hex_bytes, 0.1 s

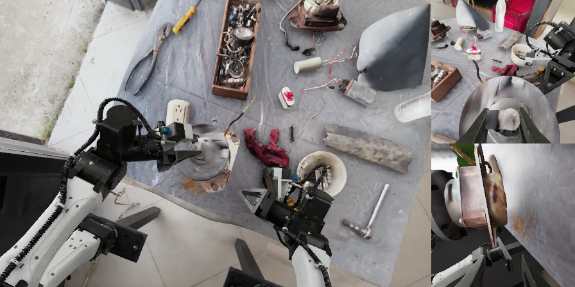R 77 777 -30, -80 36 48, 27 93 -24, 42. L -45 674 85, 91 40 10, 17 -15 -97, 34. Camera 870, 0 99 13, 100 0 0

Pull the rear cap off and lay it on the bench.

78980685684887C7F98CE800800800800800800FFF
